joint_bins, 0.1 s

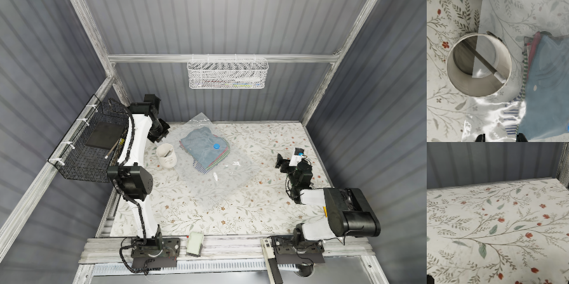R joints -3 83 17 53 5 3, 377 -337 129, 96 -13 -24, -14 -99 -3, 95. L joints -2 113 126 -85 0 -49, 426 297 243, 29 -1 -96, 71 -67 22, 22. Camera -120 62 885, 63 -1 -78, -2 -100 0

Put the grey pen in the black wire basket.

128 128 128 128 128 128 255 132 133 125 132 136 105 57
